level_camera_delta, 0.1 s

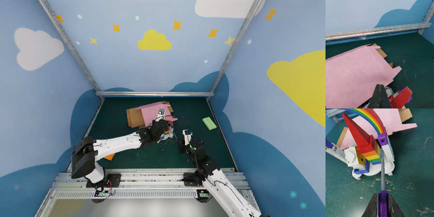R 124 690 269, -46 53 71, 89 34 32, 14. L 13 587 389, 25 37 90, 97 -4 -25, 0. Camera 800, 1 78 63, 100 -2 0

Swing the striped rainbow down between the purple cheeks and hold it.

R500487505506501502486 L501525495496501506500
